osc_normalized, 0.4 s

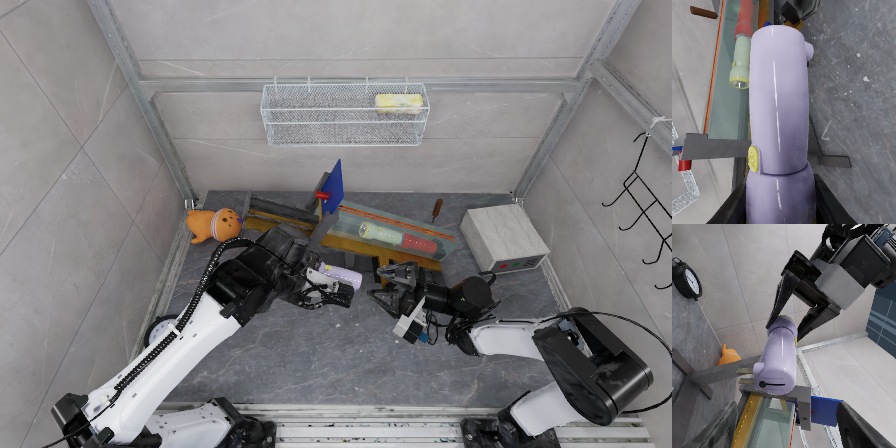R 247 -16 258, 17 97 19, 14 -21 97, 72. L 265 117 283, 59 -34 -73, -68 28 -67, 44. Camera -114 72 896, 63 0 -77, -1 -100 0

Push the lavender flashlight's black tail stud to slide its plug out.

[0.003, 0.049, -0.025, 0.073, -0.059, 0.007, 1.00, 0.000, -0.003, 0.001, 0.000, 0.000, 0.000, 1.00]
